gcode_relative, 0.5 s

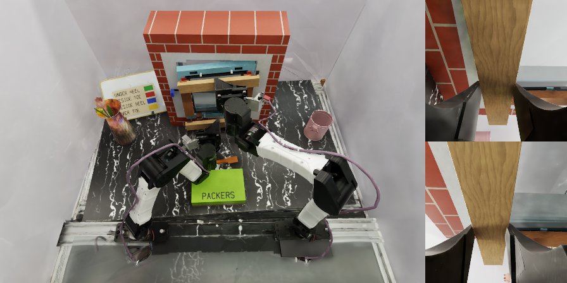R 411 -7 363, 100 3 -1, -1 -5 -100, 39. L 411 11 128, 100 4 1, -1 4 100, 39. Camera -179 -1 964, 52 3 -85, -1 -100 -4

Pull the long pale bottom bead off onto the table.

T1 G91 G1 X-10.4 Y-4.7 Z-2.2 A-0.6 B0.6 C0.6 S0.0
T2 G91 G1 X-8.8 Y1.2 Z0.6 A0.8 B1.2 C-0.9 S0.0
